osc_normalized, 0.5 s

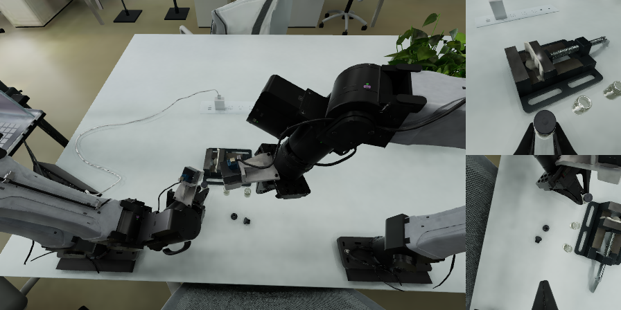R 87 -43 183, -8 36 -93, 97 25 1, 0. L 143 105 45, 79 -37 -49, -43 -90 -1, 20. Camera -83 5 563, 56 3 -83, 3 -100 -1

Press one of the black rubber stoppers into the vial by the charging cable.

[0.002, 0.002, 0.000, -0.005, 0.000, -0.005, 1.00, -0.007, -0.017, -0.121, -0.010, -0.003, -0.022, 0.83]
